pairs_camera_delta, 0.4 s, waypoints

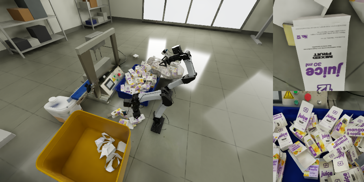R 261 -301 1131, -76 12 64, 39 -69 60, 95. L -5 236 1049, 2 71 70, -26 -67 69, 60. Camera 1017, 0 -71 -70

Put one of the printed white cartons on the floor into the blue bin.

R: position x=-1 y=+0 z=+0 rotation rx=-0.1 ry=+0.2 rz=+0.0 | L: position x=-7 y=+3 z=+5 rotation rx=-0.1 ry=-4.0 rz=-3.1 grip=-1
